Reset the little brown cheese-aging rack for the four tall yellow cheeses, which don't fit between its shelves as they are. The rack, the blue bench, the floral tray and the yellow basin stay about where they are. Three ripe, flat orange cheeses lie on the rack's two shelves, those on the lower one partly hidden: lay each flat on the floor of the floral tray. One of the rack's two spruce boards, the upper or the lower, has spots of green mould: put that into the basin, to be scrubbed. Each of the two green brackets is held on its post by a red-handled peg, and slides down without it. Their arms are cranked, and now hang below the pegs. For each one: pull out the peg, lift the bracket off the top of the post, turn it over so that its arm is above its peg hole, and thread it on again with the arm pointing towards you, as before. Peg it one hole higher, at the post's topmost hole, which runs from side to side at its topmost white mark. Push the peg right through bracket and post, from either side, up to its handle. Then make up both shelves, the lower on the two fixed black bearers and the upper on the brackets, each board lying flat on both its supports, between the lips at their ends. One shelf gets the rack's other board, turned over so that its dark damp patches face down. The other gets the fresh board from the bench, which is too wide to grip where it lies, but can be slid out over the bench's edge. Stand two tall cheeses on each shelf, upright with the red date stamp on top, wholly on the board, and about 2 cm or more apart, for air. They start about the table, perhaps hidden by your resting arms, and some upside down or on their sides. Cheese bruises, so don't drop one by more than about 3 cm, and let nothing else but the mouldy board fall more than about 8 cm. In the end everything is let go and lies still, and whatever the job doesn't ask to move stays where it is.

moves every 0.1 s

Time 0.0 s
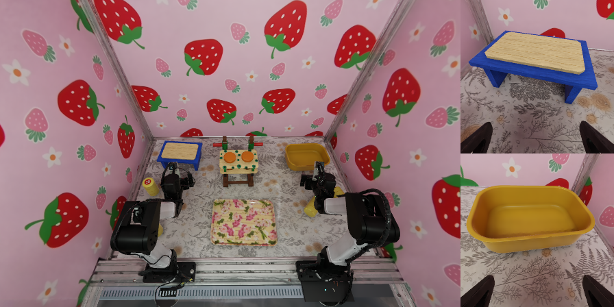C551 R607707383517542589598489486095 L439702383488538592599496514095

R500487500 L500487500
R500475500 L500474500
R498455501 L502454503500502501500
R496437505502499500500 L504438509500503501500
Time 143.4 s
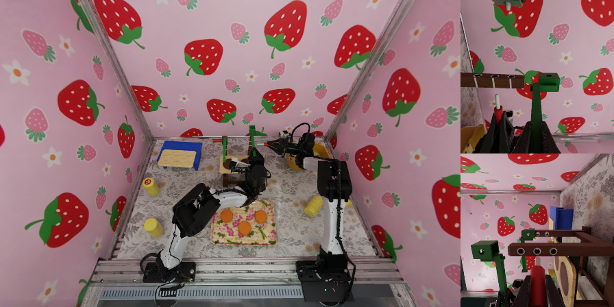C551 R551680413403500526500600499016 L529661391497492600491401492012

hold
L501505500
L501506501
L501505501
L501505501
L501505500
L501505500
L501505501
L501505501
L501505501
L501505500
L501505500
L501504500
L501504501
L500504501
L501504501
L501504500
R498495500 L500496500498501503490
R497489500 L499487500497501505490
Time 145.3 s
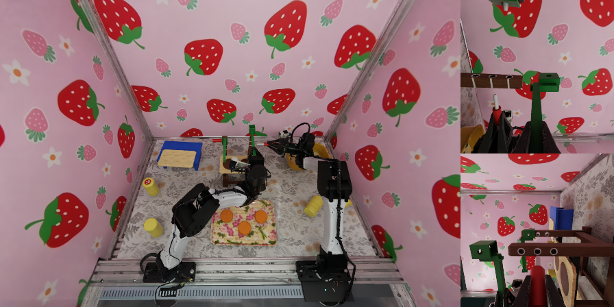C551 R551679413403500526500600500016 L529662391497493600492401493012

R496484500 L498478500496502506490
R495479499 L498465499497503505490
R496478499 L496456498498503503490
R495479499 L494452498500502502490
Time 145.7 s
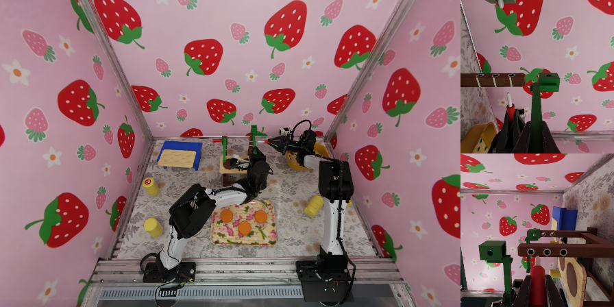C551 R551674413403500526500600501016 L531659391500499600500400499012

R495487499 L492458498500501501490
R495494499 L492467499
R495499499 L492473499500501502490
R495500499 L492474499
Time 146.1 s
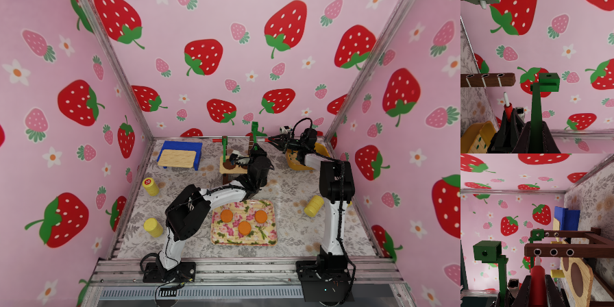C551 R551672413403500526500600501016 L531655391501501600503400501012

R495499499 L491470499501501500490
R496498499 L491468499502501521490
R498498500 L491467498504501542490
L491469498505501560490
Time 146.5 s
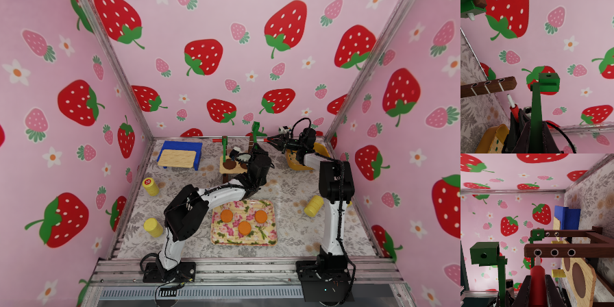C551 R549672413403500526500600499016 L531655392502503600528404503012

L491472498506502569490
L492473498506502574490
L492472498506502576490
L491472498506502577490
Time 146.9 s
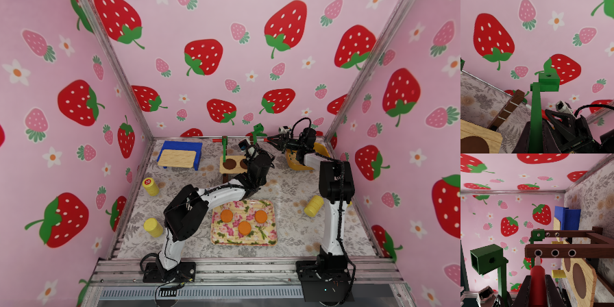C551 R549672413403500526500600499016 L532655392504504600579439499012

L491472498506502578490
L491471498507502578490
L491470498507502577490
L491470498507502577490
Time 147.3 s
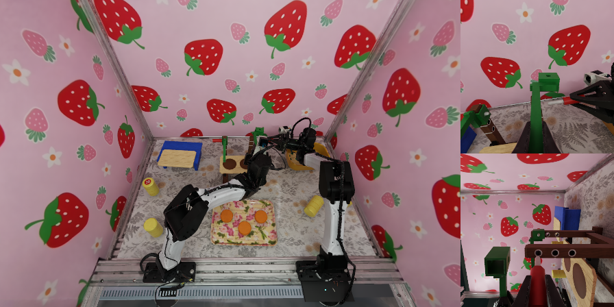C551 R549672413403500526500600499016 L533657391506507600597524493012

L491470498507502576490
L491470498507502576490
L491470498507502576490
L491470498507502576490
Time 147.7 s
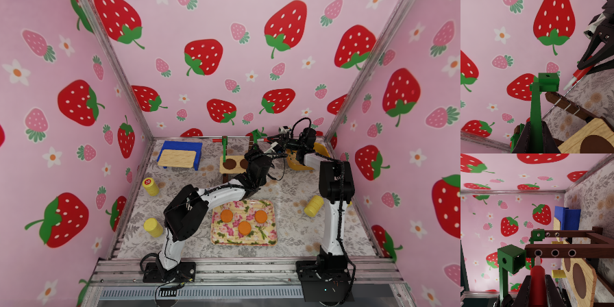C551 R549672413403500526500600499016 L532658391505509599551586490012

L491469498507502576490
L491469498507501553490
L489469498506499531490
L485469499506496513490
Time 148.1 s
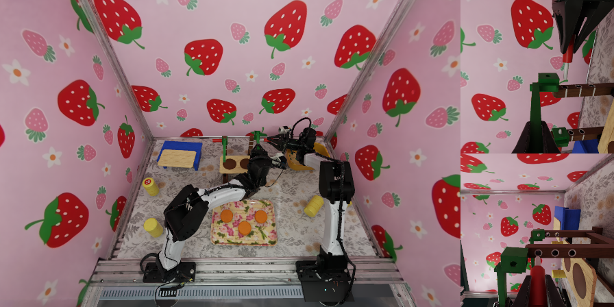C551 R549672413403500526500600499016 L534659391509510599498599490012

L482468500506494504490
L481468500506494499490
L481468500506493497490
L481468500506493495490
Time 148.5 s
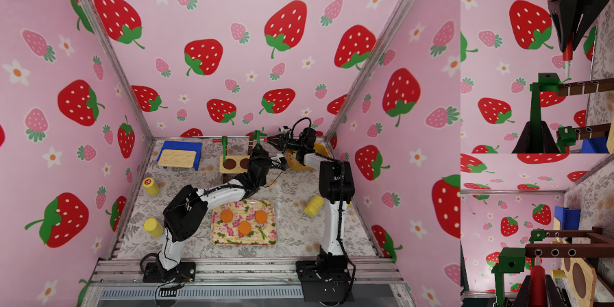C551 R549672413403500526500600499016 L534658391510510599492599491012

L483473501505493495490
L493484501503498495490
L506498500501503497490
L513509498499505500490
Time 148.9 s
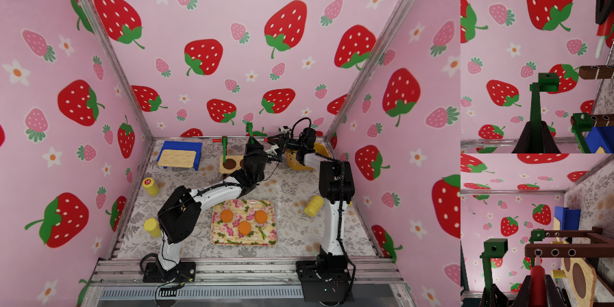C551 R549672413403500526500600499016 L526648392499504600497600496012

L513511498498505500490
L511511499498505500490
L509511500498504500490
L507510500498503501490
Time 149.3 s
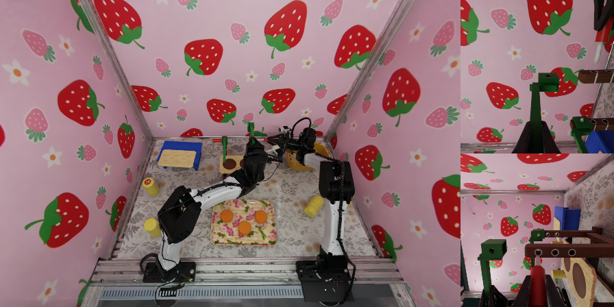C551 R549672413403500526500600499016 L527648392501504600498600496012

L505510500
L504510501
L502510501
L501509501
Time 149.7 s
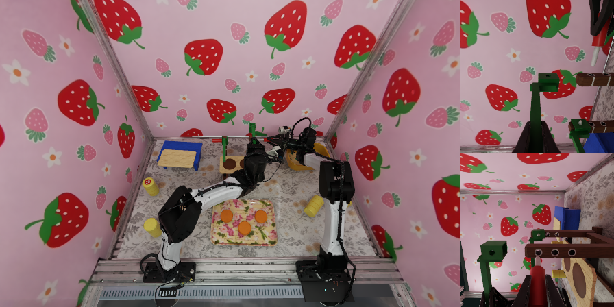C551 R549672413403500526500600499016 L528649392503504600499600496012

L500507501
L500504500
L499502500
hold
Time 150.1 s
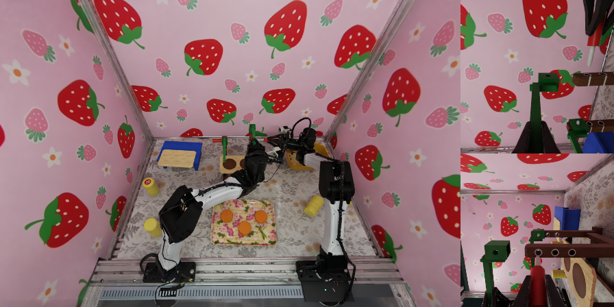C551 R549672413403500526500600499016 L528650392503505600497600495012

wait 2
L500505500
L501508500
L501512499500499500490
L502513499
L502511499
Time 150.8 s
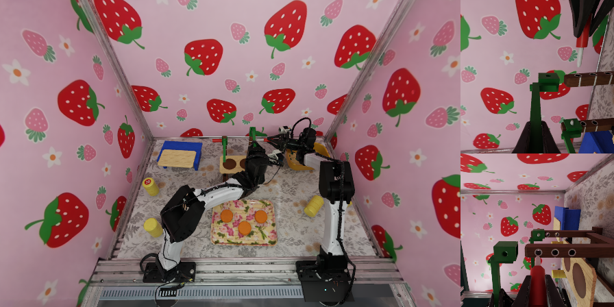C551 R549672413403500526500600499016 L529655391504507600495600493012

L501507500502498497490
L499503500502497497490
L498501500502497497490
L498499499502498497490
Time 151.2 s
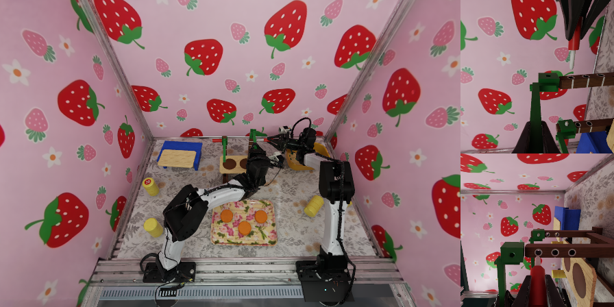C551 R549672413403500526500600499016 L530657391503507600495600493012

L498498499502498497490
L497500500502498497490
L498502500502498497490
L497503500501499498490
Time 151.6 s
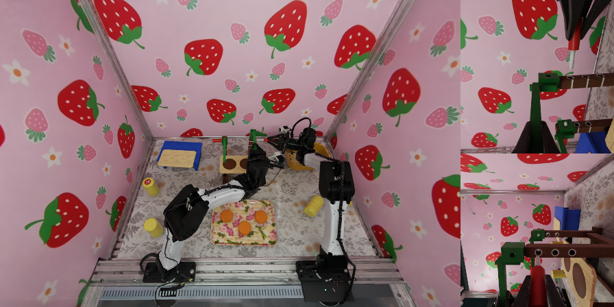C551 R549672413403500526500600500016 L530658391503506600496600494012

L498504500
L498503500
L498504500
L498505500
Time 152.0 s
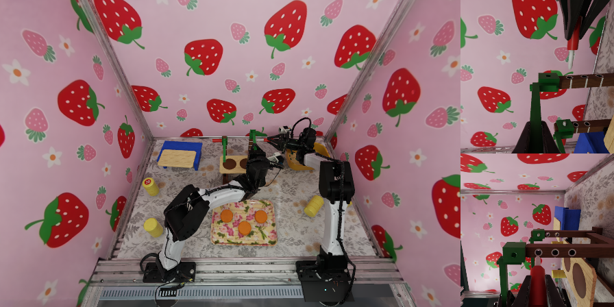C551 R549672413403500526500600500016 L530658391503506600497600494012

L498506501
L498506501
L498506501
L498505501
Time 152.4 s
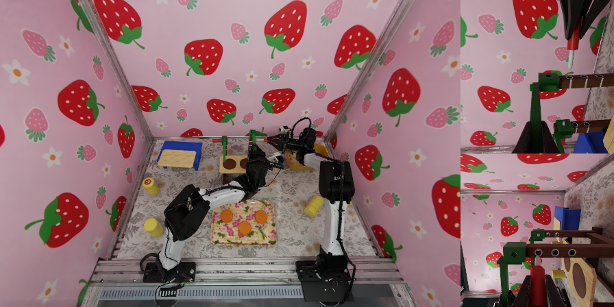C551 R549672413403500526500600500016 L530659391502505600498600495012

L499505501
L498505501
L498505501
L499504500
L499504500
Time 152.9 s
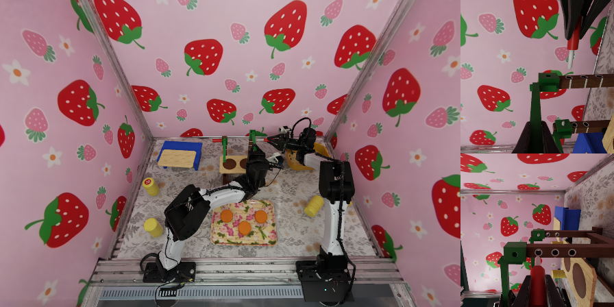C551 R549672413403500526500600500016 L530659391502505600498600495012

L499504500
L499503500
L500503500
L500503500
L500503500
L500503500
L500503500
L500503500
L500503500
L500503500
L500503500
L500502500
L500502500
L500502500
L500502500
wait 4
R497500500 L500504500
R496500500 L500507500
R495500500 L500508500
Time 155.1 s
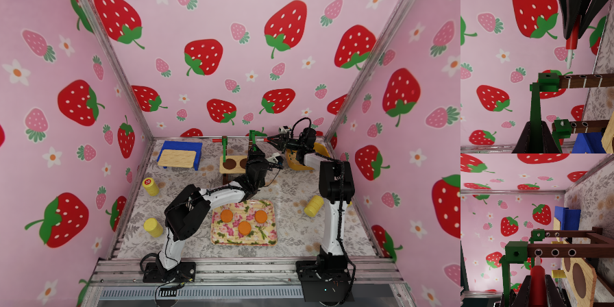C551 R549672413403500526500600500016 L529659391502505600498600495012

R494500500 L500511500
R493501500 L501510500
R493501501 L500501499502499497490
R494500501 L500501500502499497490
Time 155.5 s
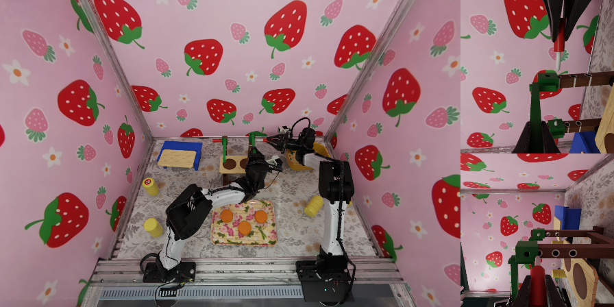C551 R548672413403500525500600500016 L530664391502507600496600493012

R496500501 L500504500502499498490
R497500502 L500503500502500498490
R497500502 L500504500
R497500502 L500506500
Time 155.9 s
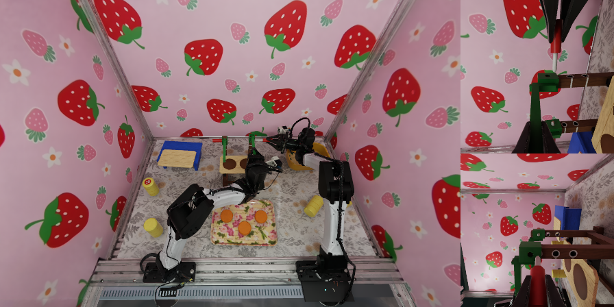C551 R548672413403500525500600500016 L530666391502507600497600493012

R497500501 L500505500
R498500501 L500506500
L500507500
L500507500
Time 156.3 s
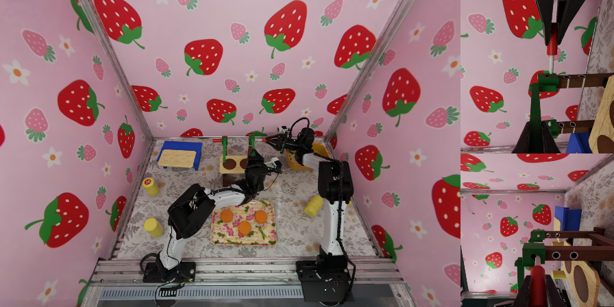C551 R547672413403500526500600500016 L529667391502506600498600494012

L500508500
L500509500
L500507500
L500505501
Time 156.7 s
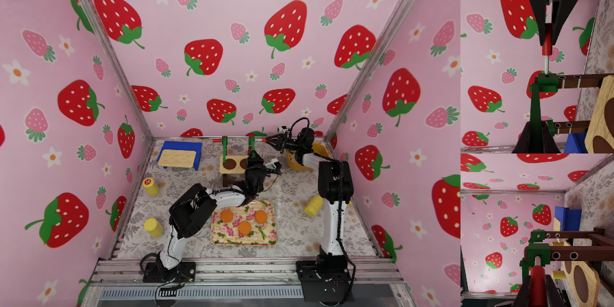C551 R547672413403500526500600500016 L530670391502506600499600494012

L500502500
hold
hold
hold
hold
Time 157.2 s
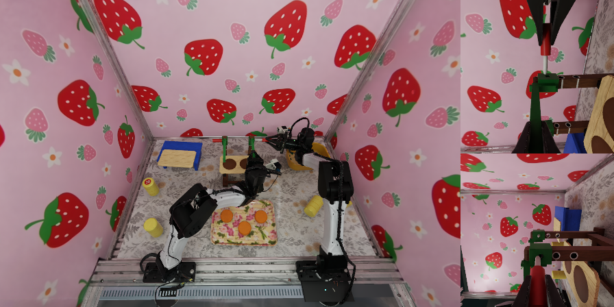C551 R547672413403500526500600500016 L530670391502506600499600494012

hold
hold
L499498500
L499498500
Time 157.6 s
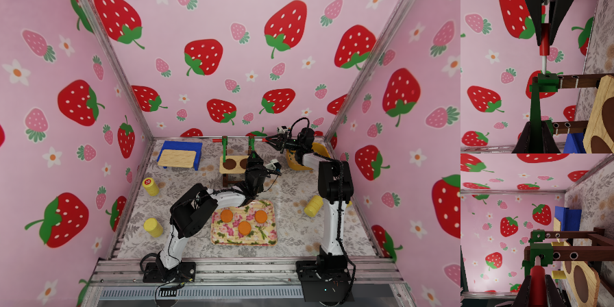C551 R547672413403500526500600500016 L530671391502506600498600494012

L499498500
L499498500
L499498500
L499498500
L500498500
L500498500
L499498500
L499498500
L500498500
hold
L500498500
hold
L500498500
hold
L500498500
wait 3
R500503499
R499505499
R499506499
R500507498
R500507498
R499507498
R499507498
R499507498
R500507498
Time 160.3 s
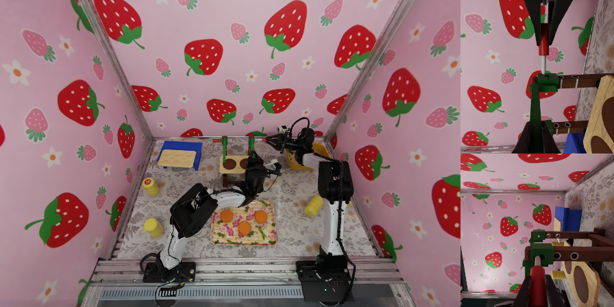C551 R547671413403500526500600500016 L530671391502506600498600494012

R500507499
R500506499
R500504500
R500504500
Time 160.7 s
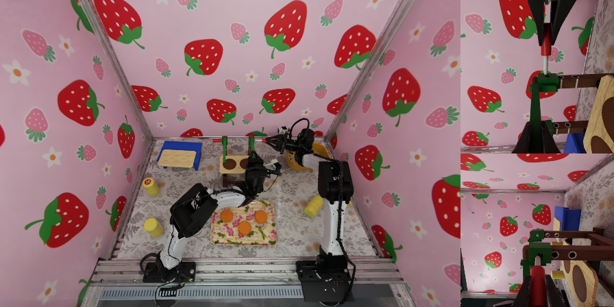C551 R547672413403500526500600500016 L530671391502506600498600494012

R499503500
R499503500
R500503500
R500502500
hold
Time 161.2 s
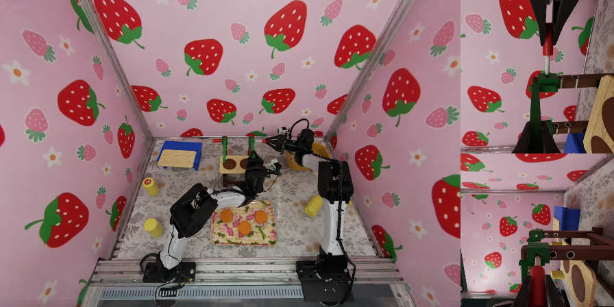C551 R547673413403500526500600500016 L530671391502506600498600494012

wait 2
R497500500
R495500500
R493500500
R492500501
R494500501
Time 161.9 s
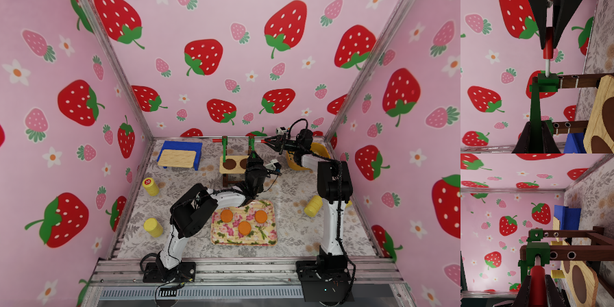C551 R546673413403500525500600500016 L530671391502506600498600494012

R497500502
R498499502
R499499502
R499499502
R499499501
R499499501
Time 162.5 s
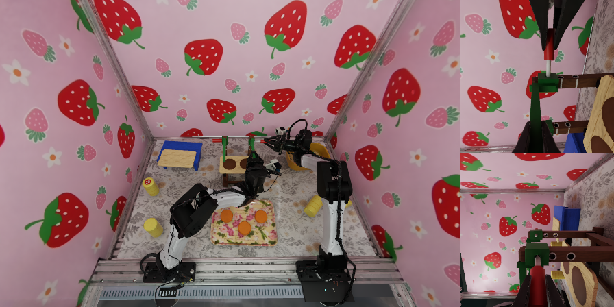C551 R545674413403500526500600499016 L530671391502506600498600494012

R499498501
hold
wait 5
R499499501 L499499501500499500540
R499500500500500499490 L500499501500499500540
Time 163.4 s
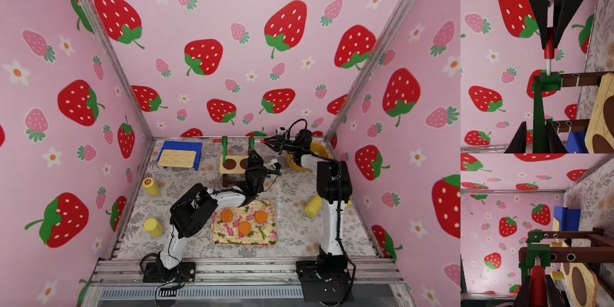C551 R545674413403500526500600499016 L529670391501506600497600494022

L501500500500500498530
L503503500500502498500
R499495500 L503505499499503498500
R499492500 L503505499499503498500
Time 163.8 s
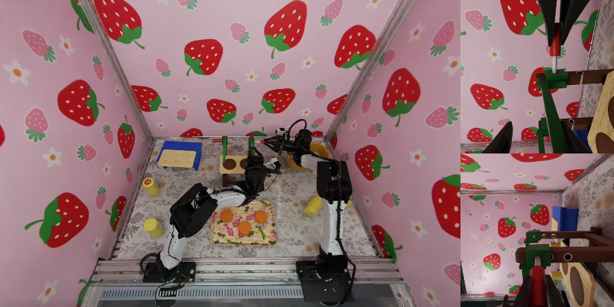C551 R545675413404501526501600498016 L528669391499505600496600495052

R499491500 L503505499499502498500
R499490499 L502505499
R499489499 L501504500
R499488499 L501505499
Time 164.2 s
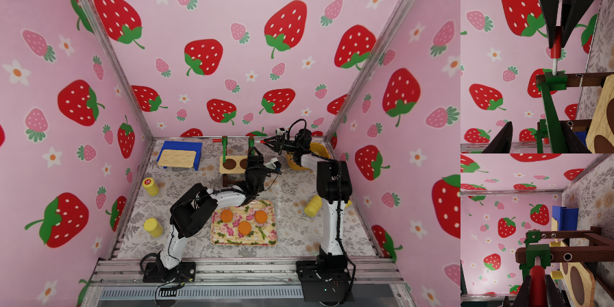C551 R545675413403501526501600497016 L529669391500505600498600495052

R499487499 L500504499
R499486499 L500504500
R499485499
R499484499
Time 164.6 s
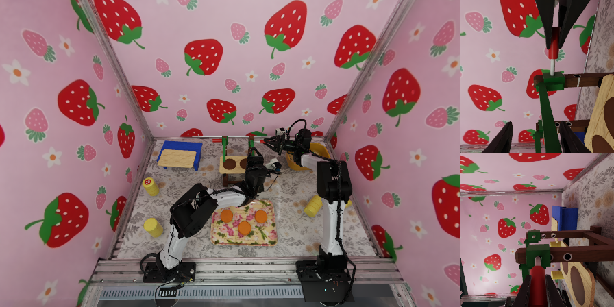C551 R545675413403502526501600496016 L529670391501505600498600495052

R499484499503500500490
R499484499503500500490
R498486499504500500490
R497488499504500500490
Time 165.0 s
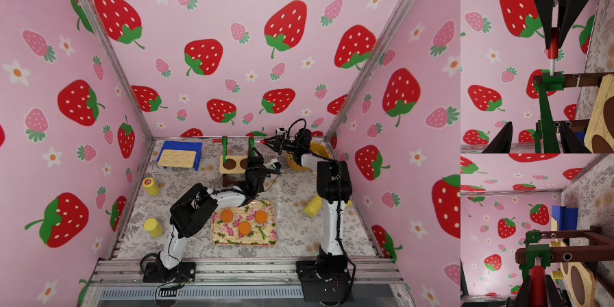C551 R545675413403502526501600496016 L529670391501506600498600494052

R496489499504500500490
R496490499504500500490
R496490499504500500490
R496490499504500500490
R496490499503500500490
R496490499503500500490
R496490499503500500490
R496490499
R496490499
R497490498
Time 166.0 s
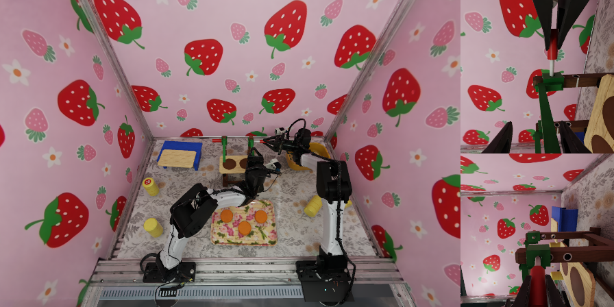C551 R545675414404502527501600497016 L529670391501506600498600494052

R498491498
R499491497
R499491497
R499492497
R499492497
R500492497
